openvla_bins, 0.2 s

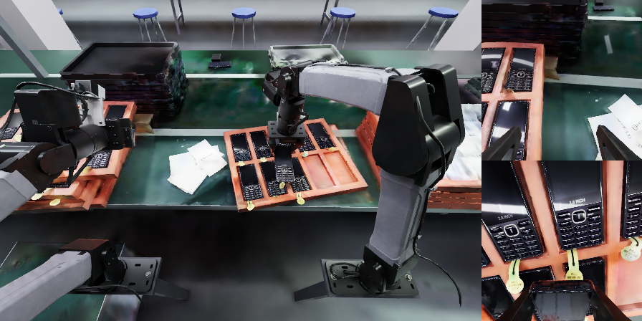R 134 -39 630, 4 58 81, 100 -1 -4, 56. L -324 -84 515, -7 -35 93, 100 -5 6, 78. Camera 557, -1 -61 -79

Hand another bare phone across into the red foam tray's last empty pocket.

148 129 130 122 120 121 135 84 114 129 121 125 122 217
